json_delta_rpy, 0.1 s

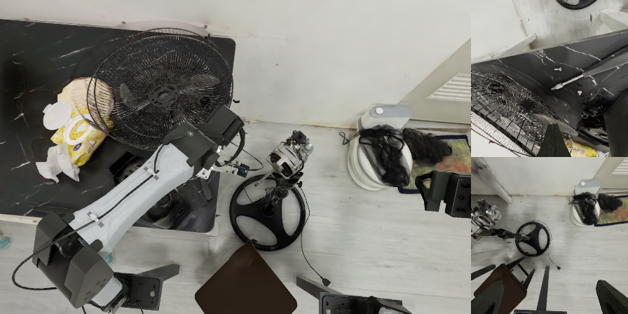R 277 -349 312, 47 3 -88, 3 -100 -2, 92. L 352 129 126, 30 15 -94, -93 28 -25, 2. Camera 134 23 820, 30 3 -95, 9 -100 0

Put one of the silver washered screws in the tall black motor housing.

{"left": {"position": {"x": -5.9, "y": 6.4, "z": 5.0}, "rotation": {"roll": -1.6, "pitch": -0.5, "yaw": 3.7}, "grip": 0.00}}
